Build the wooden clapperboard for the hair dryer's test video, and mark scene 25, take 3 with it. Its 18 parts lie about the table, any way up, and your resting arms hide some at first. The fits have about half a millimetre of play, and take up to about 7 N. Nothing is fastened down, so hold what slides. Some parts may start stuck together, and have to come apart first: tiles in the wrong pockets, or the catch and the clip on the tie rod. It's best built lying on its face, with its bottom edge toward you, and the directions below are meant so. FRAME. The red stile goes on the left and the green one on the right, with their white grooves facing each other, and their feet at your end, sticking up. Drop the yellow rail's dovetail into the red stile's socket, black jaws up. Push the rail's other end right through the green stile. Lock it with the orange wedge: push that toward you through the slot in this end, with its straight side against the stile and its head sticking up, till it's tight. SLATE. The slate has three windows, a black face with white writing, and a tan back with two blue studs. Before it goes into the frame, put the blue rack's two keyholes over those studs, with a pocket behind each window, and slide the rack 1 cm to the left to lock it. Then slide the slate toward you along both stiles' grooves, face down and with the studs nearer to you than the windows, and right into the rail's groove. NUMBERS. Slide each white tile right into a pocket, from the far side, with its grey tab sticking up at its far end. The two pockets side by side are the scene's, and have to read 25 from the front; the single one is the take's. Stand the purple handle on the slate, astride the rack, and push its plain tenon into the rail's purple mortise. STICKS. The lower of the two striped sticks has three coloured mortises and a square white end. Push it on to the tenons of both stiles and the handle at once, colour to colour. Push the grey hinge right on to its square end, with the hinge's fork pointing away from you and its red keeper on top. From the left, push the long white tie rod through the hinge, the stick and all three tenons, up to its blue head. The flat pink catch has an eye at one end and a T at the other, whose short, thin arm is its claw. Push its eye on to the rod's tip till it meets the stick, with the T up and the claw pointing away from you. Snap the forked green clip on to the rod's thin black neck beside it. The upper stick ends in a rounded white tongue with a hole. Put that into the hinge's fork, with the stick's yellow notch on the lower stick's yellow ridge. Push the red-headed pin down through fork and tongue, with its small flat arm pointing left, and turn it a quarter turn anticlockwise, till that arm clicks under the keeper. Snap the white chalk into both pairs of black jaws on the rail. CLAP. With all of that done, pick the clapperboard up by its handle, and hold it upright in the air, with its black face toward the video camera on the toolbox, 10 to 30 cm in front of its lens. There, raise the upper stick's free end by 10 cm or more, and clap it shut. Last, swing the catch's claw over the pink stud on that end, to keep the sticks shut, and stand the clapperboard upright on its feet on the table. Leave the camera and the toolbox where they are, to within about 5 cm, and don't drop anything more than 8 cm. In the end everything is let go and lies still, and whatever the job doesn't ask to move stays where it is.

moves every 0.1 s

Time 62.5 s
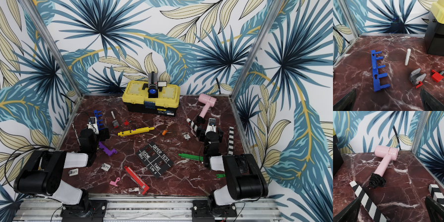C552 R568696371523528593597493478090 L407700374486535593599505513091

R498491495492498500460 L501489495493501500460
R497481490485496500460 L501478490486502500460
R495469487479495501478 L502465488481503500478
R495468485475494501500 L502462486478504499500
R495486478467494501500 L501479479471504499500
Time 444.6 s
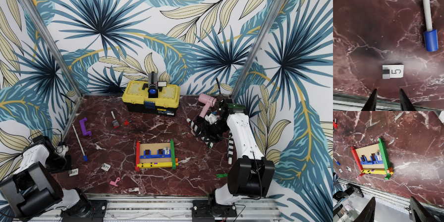C552 R547677341451587505586549483047 L379713315500600502597500524031

L498515498497499499500
L498513497497499499500
L498510498497499499500
L498507498497499499500
L499507497497499498500
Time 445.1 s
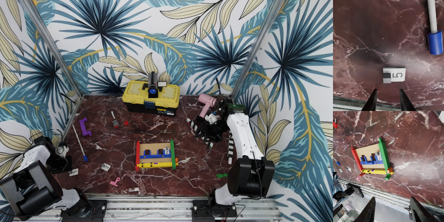C552 R547677341451587505586549483047 L379715315499600502597501524031

L500507497497499498500
L500507497497499498500
L500505497497499498500
L499503497
L499501498
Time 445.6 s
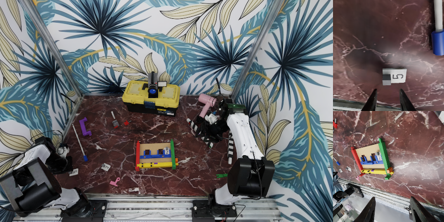C552 R547677341451587505586549483047 L379717315501600500597499525031

hold
hold
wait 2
L500505501
L499509501
L500511500
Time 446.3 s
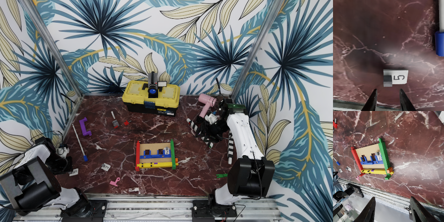C552 R547677341451587505586549483047 L378718314501600499597499525031

L500509500
L500508500501499501500
L499509500
L500511499
L500511500
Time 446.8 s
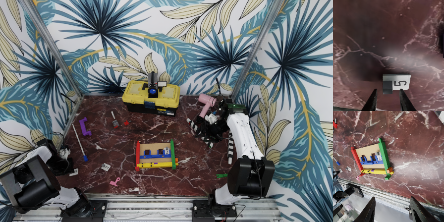C552 R547677341451587505586549483047 L379722314501600499597499525031

L499509501
L499506501
L499503501
hold
L501502499
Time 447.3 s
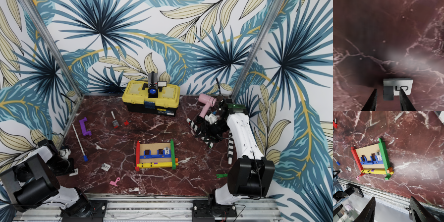C552 R547677341451587505586549483047 L378723315500600500597500526031

L501502498
L501501499
L500501499499500500475
L500500500500500500475
L500500500500500500489
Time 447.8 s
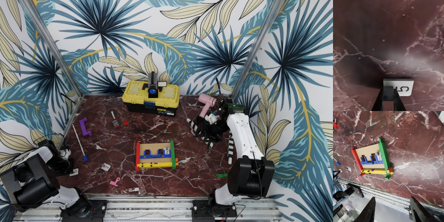C552 R547677341451587505586549483047 L378724314501600499597499526013

L500500500500500500494
L500500500500500500494
L500500500500500500494
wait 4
L501486502
L501472504500502500490
L504467518500508501490
L506467532502515501490
L509478529501515500490
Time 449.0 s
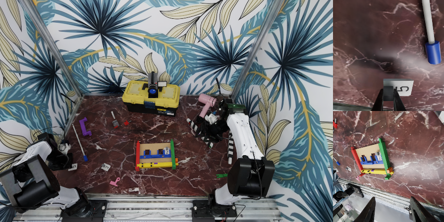C552 R547677341451587505586549483047 L379716321499600501598501519013

L515486527499517499490
L520490528498520498490
L515491524499517499490
L520490525500519500490
L525491523500521500490
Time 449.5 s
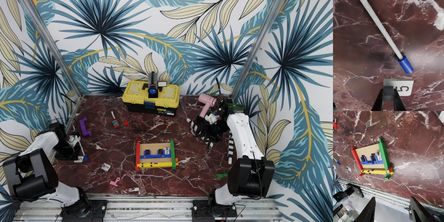C552 R547677341451587505586549483047 L385714330499600500600501498013

L534491523500525500490
L539491522501527499490
L540491518501527499490
L540491517500527500490
L541492520500526500490
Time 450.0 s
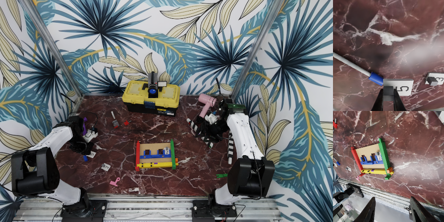C552 R547677341451587505586549483047 L401712338500600500594500465013

L540493523500525500490
L529494519501519500490
L528495521501517500490
L530495523501518500490
L533495528501518500490
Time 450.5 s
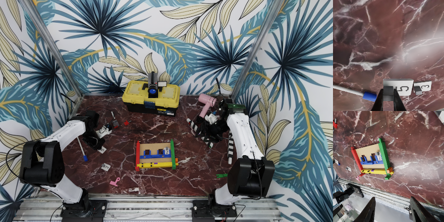C552 R547677341451587505586549483047 L414712346500600500582500443013

L537495528501519500490
L537495526501518500490
L538495525500518500490
L527495517500514500490
L528496515500513500490
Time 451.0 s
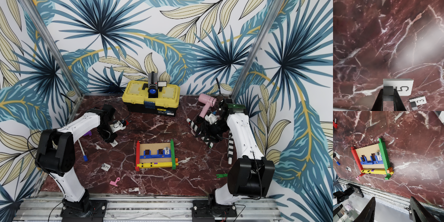C552 R547677341451587505586549483047 L428712356500600501569501428013

L531496513500514500490
L539496518500516500490
L531497513500513499490
L531497511500513500490
L533497510499513500490
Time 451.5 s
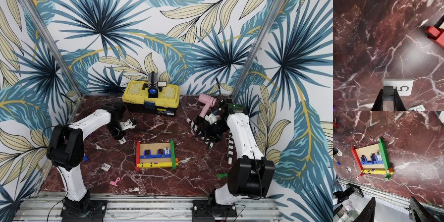C552 R547677341451587505586549483047 L440712361500600502558501419013

L542497515500515500490
L533497510500513499490
L533498505499513500490
L534498504499513500490
L542498509499514500490
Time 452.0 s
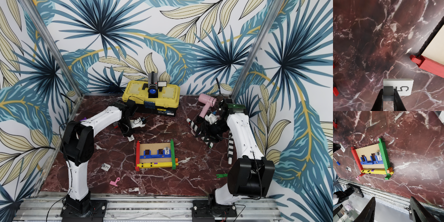C552 R547677341451587505586549483047 L453712366500600502546502411013

L534498505499512500490
L534499501499512500490
L535499500498513500490
L542499503499514500490
L532499501499511500490
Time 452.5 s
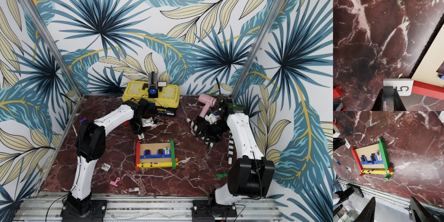C552 R547677341451587505586549483047 L468713369501600503534503406013

L534500495498512501490
L535500494498512501490
L544501498499514500490
L531502496499511500490
L532502492498511501490
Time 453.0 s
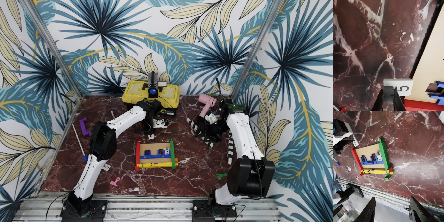C552 R547677341451587505586549483047 L483714369502600503521503402013

L533502491498512501490
L539501495499512501490
L530503493498511501490
L521506483497509502490
L512508479497507503490
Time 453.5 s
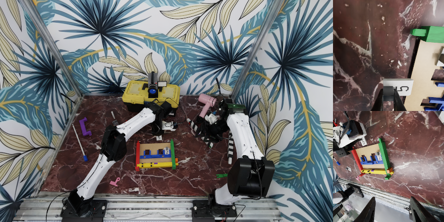C552 R547677341451587505586549483047 L495716368502600504511503401013

L510509480497506502490
L509506484499505501490
L509503487500504499490
L507500489501503498490
L507494492502502497490
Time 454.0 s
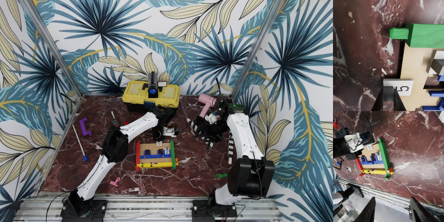C552 R547677341451587505586549483047 L495722362499600500508500400013

L508492492502502497490
L509494490502502497490
L509496488501502498490
L509496488
L508496490
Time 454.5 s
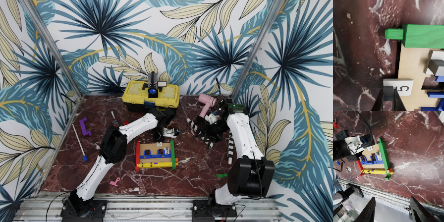C552 R547677341451587505586549483047 L495721362500600502507502400013

L507496490
L507496490
L507496490
L507496490
L507496491
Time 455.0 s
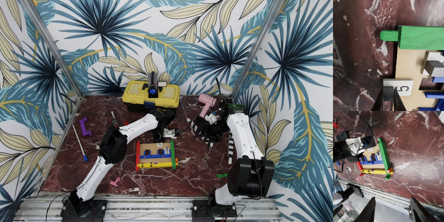C552 R547677341451587505586549483047 L496721360499600502507502400013

L505496494
L503496497
L501496500
L500496502
L499496503
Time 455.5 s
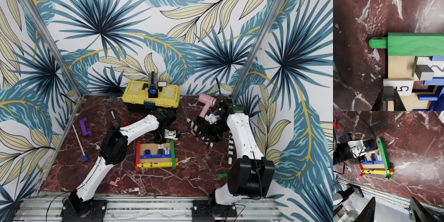C552 R547677341451587505586549483047 L497721358501600500506500400013

L499496503
L498496504
L498496504
L499497503
L499497502
L499498502
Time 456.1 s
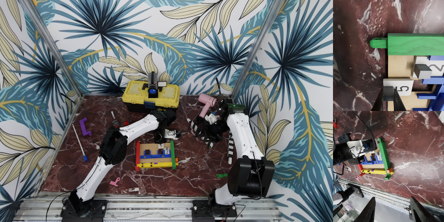C552 R547677341451587505586549483047 L498721358502600501506500400013

L499499502
hold
hold
hold
hold
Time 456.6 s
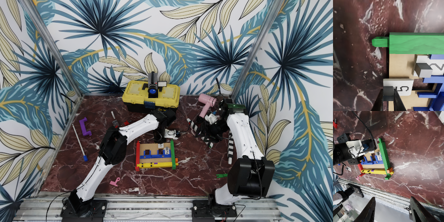C552 R547677341451587505586549483047 L497720359501600501506501400013

L500502498
L500503495
L500503494
L500502494500500501490
L503500494
L503501494
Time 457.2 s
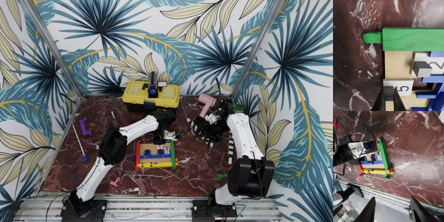C552 R547677341451587505586549483047 L496722357499600501506501400013

L503501495
L503501497
L502500498
L502500498
L502500498
L502500498
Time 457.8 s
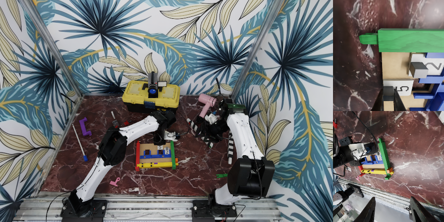C552 R547677341451587505586549483047 L497722356499600501506501400013

L502501498
hold
hold
hold
hold
hold
L501500500
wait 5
L502500499
hold
hold
hold
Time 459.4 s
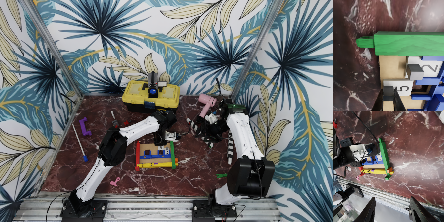C552 R547677341451587505586549483047 L497721355500600501506501400013

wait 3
L499502501
L499502501
L499502501
L499502500
L499502500
L499502500
L499502499
L498503498499501500490
L498504498
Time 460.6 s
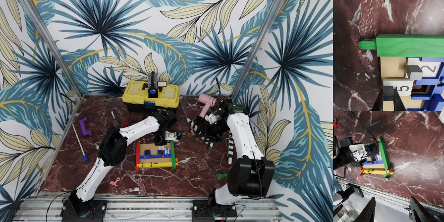C552 R547677341451587505586549483047 L498721356501600502506502400013

L497504498499501501514
L497504497
L497504497
L497504497498501501491
L496504497499501501491
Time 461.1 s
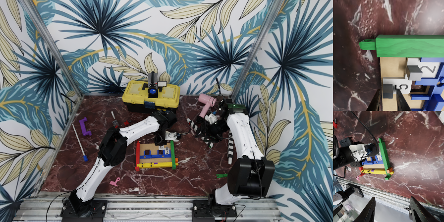C552 R547677341451587505586549483047 L498721356501600501506501400020

L497504497499501501495
L497504497
hold
hold
hold
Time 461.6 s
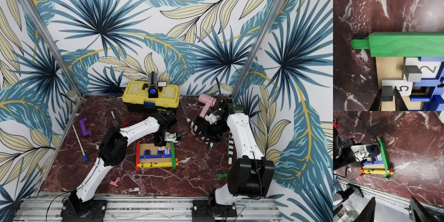C552 R547677341451587505586549483047 L497722355500600500505500400017

hold
L500498499
L500498497
L501497495
L500497494
L500497492
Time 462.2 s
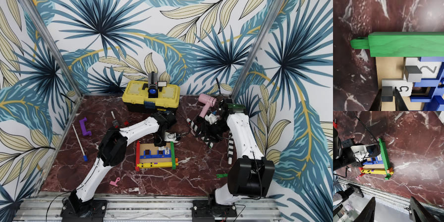C552 R547677341451587505586549483047 L497722355500600501505501400017

L500497488
L500497485
L501498483
L501498483
L501498483
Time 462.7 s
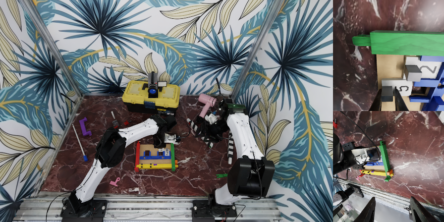C552 R547677341451587505586549483047 L497722352501600502504502400017

L501498483
L501498483
L501498485
L500498488
L500498490
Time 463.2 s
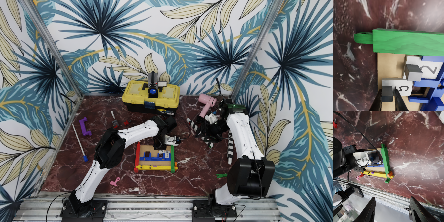C552 R547677341451587505586549483047 L498722350501600503504503400017

L500498490
L500498490
L500498490
L500498492
L500498493
L499498496
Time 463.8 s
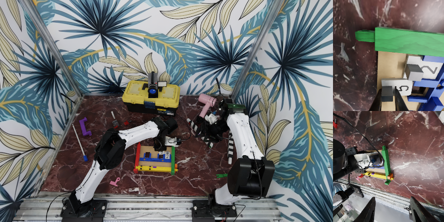C552 R547677341451587505586549483047 L498722348500600502505502400017

L499498498
L499498500
L500498500
L500498501
L501498502
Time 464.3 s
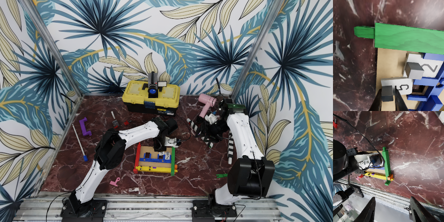C552 R547677341451587505586549483047 L497722347499600500505500400017

L501498502
L501498503
L501498503
L501498503
L501498503
L502498501501504499500
L502498499500507499500
L503499497500510499500
L503499494500511499500
L503501491500509500500
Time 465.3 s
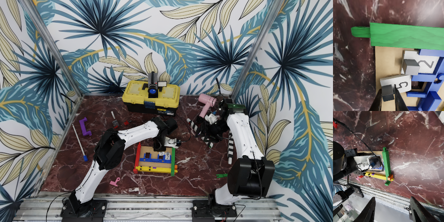C552 R547677341451587505586549483047 L497721347500600500499500400017

L503501489500507500500
L505501489501505499500
L504501489501504499500
L504501490501503499500
L504502491
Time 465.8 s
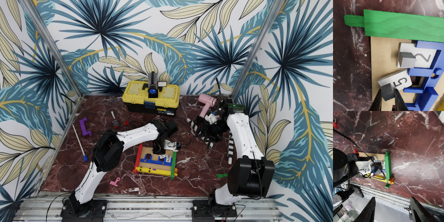C552 R547677341451587505586549483047 L497721342500600500495500400017

L504502493
L504502496
L503502497
L503502498
L503502498
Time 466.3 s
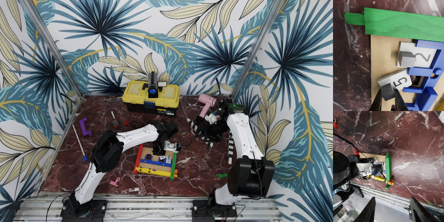C552 R547677341451587505586549483047 L497721341500600500494500400017

L503502498
L503502499
L502502499
L501502500
hold
hold
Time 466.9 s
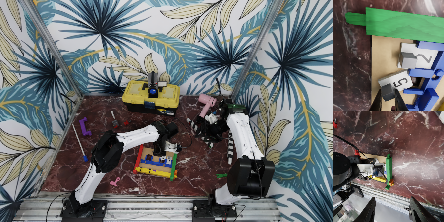C552 R547677341451587505586549483047 L498721341500600500493500400017

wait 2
L500500500500500500508
L500500500500500500508
L499500501500500500505
L499500502
L499500502
L499500502
L499500502500494500500
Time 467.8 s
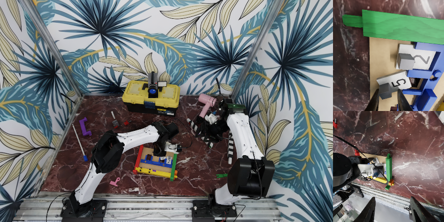C552 R547677341451587505586549483047 L498721340500600500493500400025

L500500502500488500500
L501500502500483500500
L502501502500481500500
L502500502500479500500
L503501503500479500500
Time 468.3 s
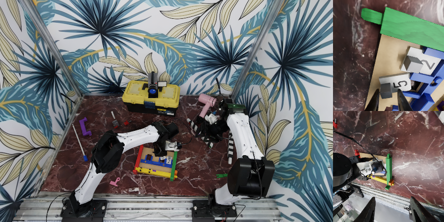C552 R547677341451587505586549483047 L498721340500600500512500401025

L503501503500478500500
L504501503500478500500
L504501503500484500500
L504501503500490500500
L503502502500495501500
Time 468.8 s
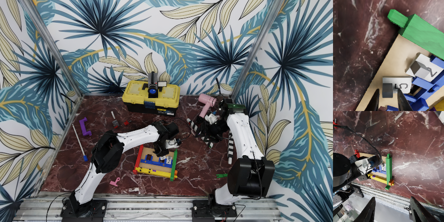C552 R547677341451587505586549483047 L499721340501600500531500405025

L502502502500497501500
L502502502500498501481
L501503502500499501481
L501504502500499501492
L500506500499500502494
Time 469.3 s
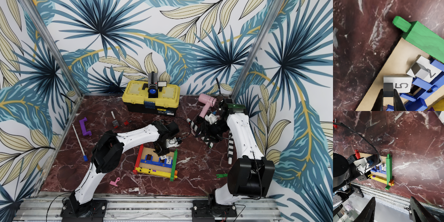C552 R547677341451587505586549483047 L499720341502600501533500406013

L499506500499500502494
L499504499500500501494
L498504499
L499504499
L498504499
L498504499
L498504499
L498503499
L498503499
L498503499
L498503498
L498503498
L498503498
L498503498
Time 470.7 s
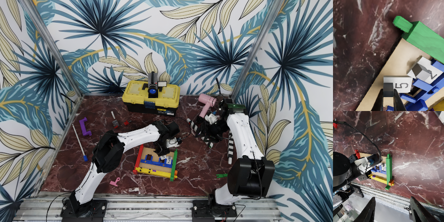C552 R547677341451587505586549483047 L499721341501600500533500406013

L498503498
L498503501
L497503504
L497502507
L497502509499501502490
L499501510499503502490
L500501511500506501490
L501501511500510500490
L503501511501514499490
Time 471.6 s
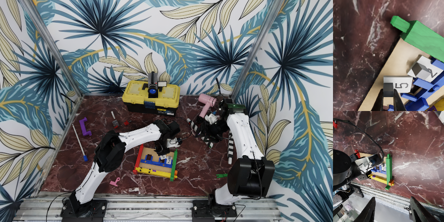C552 R547677341451587505586549483047 L500720342499600498528499404013

L505501511501517499490
L507501510501519499490
L508501510501520499490
L508501509501521499490
L508501507501521499490
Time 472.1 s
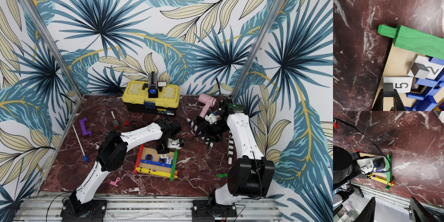C552 R547677341451587505586549483047 L501720343498600499508499400013

L508501506501521499490
L508501507501521499490
L509501507501521499490
L508501506500516498490
L506501504500511498490
